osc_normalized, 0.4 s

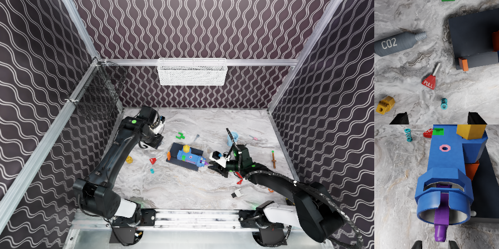R 234 -74 108, 23 82 -53, 96 -28 0, 22. L 307 215 227, 33 -8 -94, -44 -89 -8, 54. Camera -104 45 890, 62 1 -79, 1 -100 0

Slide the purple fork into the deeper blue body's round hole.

[-0.010, 0.008, 0.003, 0.000, 0.000, 0.000, 0.49, 0.000, 0.000, 0.000, 0.000, 0.000, 0.000, -0.16]
